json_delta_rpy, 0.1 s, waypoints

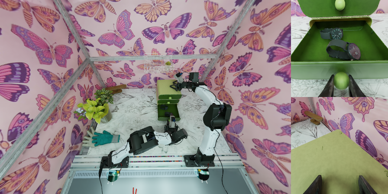R 557 -178 238, 55 71 -44, 79 -61 2, 59. L 286 -135 49, 94 -5 -34, -6 -100 -2, 24. Camera -47 69 797, 64 0 -77, -1 -100 -2

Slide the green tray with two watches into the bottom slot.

{"right": {"position": {"x": -2.4, "y": 0.2, "z": -11.6}, "rotation": {"roll": -0.1, "pitch": 1.9, "yaw": 0.3}, "grip": 0.65}, "left": {"position": {"x": 12.5, "y": -7.8, "z": 3.9}, "rotation": {"roll": 1.1, "pitch": -0.3, "yaw": -1.7}, "grip": 0.01}}
